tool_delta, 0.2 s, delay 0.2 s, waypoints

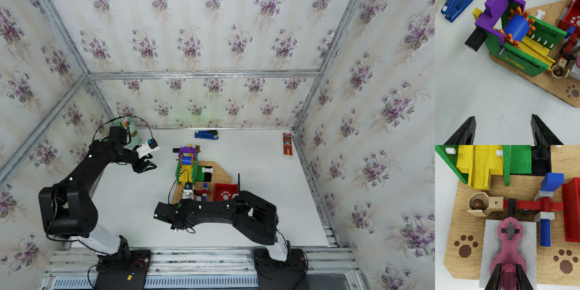R -117 809 324, 1 80 60, 100 0 -2, 14. L -298 707 489, 51 80 32, 49 4 -87, 59. Camera 887, 0 77 64, 100 0 0

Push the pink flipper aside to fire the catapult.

R500500501499501501486 L460540439503496421501
